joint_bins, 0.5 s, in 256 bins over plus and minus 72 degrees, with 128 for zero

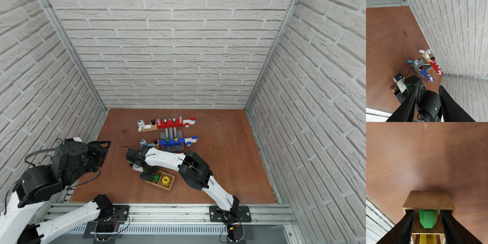R joints 67 131 110 -68 0 -4, 177 106 41, 0 1 -100, 94 -33 0, 45. L joints -42 42 75 -70 -27 -87, 178 243 346, 84 -15 -52, 41 -45 79, 38. Camera -140 -73 889, 64 1 -77, 1 -100 0

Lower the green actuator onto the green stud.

128 128 128 128 128 128 130 128 128 128 128 128 128 111
